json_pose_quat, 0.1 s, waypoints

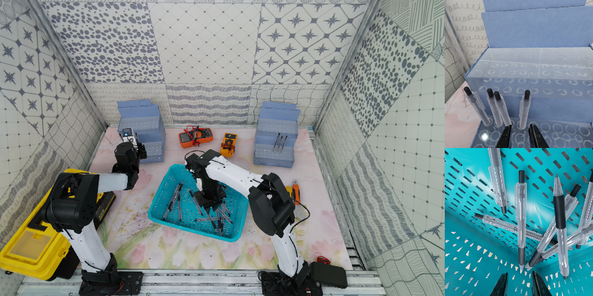R 231 -25 88, -26 2 -97, 43 -89 -13, 22. L 518 320 144, 94 25 -23, 24 -97 -7, 18. Camera -115 -67 888, 63 0 -78, 0 -100 1
{"right": {"position": [0.231, -0.025, 0.088], "rotation": [0.038, -0.965, -0.229, 0.123], "gripper": 0.022}, "left": {"position": [0.518, 0.320, 0.144], "rotation": [0.101, -0.782, -0.074, -0.611], "gripper": 0.018}}

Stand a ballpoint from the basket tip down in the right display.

{"right": {"position": [0.237, -0.018, 0.049], "rotation": [0.043, -0.965, -0.230, 0.118]}, "left": {"rotation": [0.101, -0.781, -0.072, -0.612]}}
